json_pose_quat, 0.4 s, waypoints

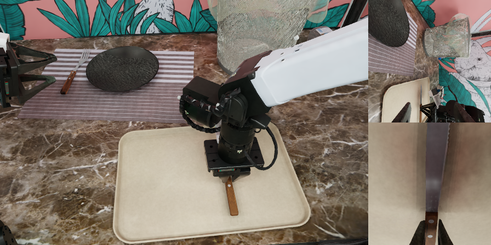R 171 -73 31, -1 0 -100, 3 -100 0, 13. L 322 264 205, 54 -79 -30, 1 -35 94, 47. Camera -129 32 551, 66 -3 -75, -6 -100 -1
{"right": {"position": [0.171, -0.073, 0.031], "rotation": [0.002, 1.000, 0.014, -0.005], "gripper": 0.013}, "left": {"position": [0.322, 0.264, 0.205], "rotation": [0.546, 0.790, 0.162, 0.227], "gripper": 0.047}}

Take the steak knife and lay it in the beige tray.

{"right": {"position": [0.171, -0.076, 0.021], "rotation": [0.002, 1.000, 0.017, -0.003], "gripper": 0.000}, "left": {"rotation": [0.545, 0.790, 0.163, 0.228], "gripper": 0.050}}
